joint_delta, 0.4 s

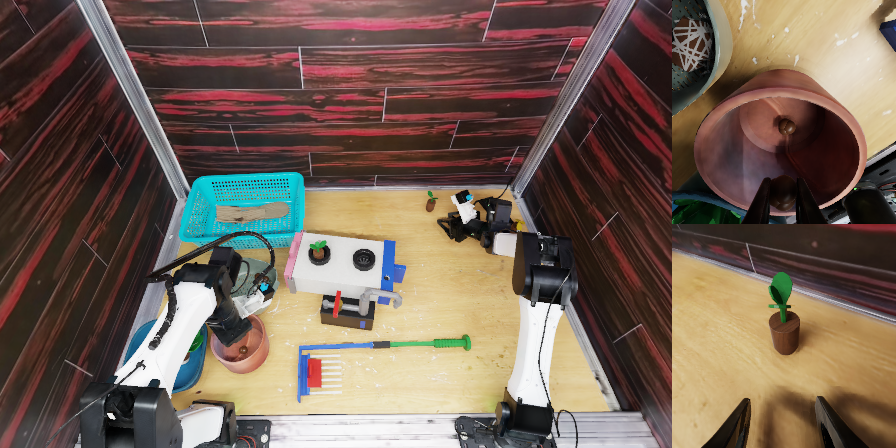R joints -10 138 87 16 -41 -20, 593 -295 22, 72 54 -44, 57 -82 -7, 45. L joints -5 72 55 -72 0 42, 191 288 107, 1 1 -100, -74 -68 -1, 20. Camera -117 52 882, 63 0 -78, -1 -100 -1

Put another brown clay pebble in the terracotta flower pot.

R499503520554479501501 L500500500499500500488
